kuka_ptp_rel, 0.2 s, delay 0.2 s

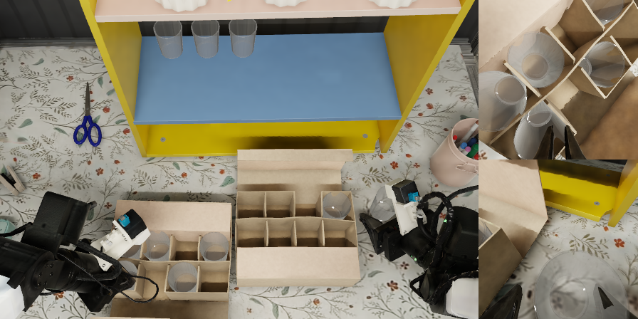R joints -14 90 13 39 -33 -22, 320 -283 30, 77 38 -51, 44 -90 0, 71. L joints -17 67 38 -48 23 24, 182 181 80, 9 -44 -89, -71 -66 25, 10. Camera 2 -8 869, 46 0 -89, -1 -100 0

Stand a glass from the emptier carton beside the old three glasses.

R: PTP_REL {A1 0.12, A2 -0.04, A3 -0.03, A4 0.09, A5 0.25, A6 0.09}
R: GRIP(72.6)
L: PTP_REL {A1 -3.62, A2 -0.90, A3 -0.21, A4 -0.46, A5 -1.20, A6 -0.60}
L: GRIP(9.4)
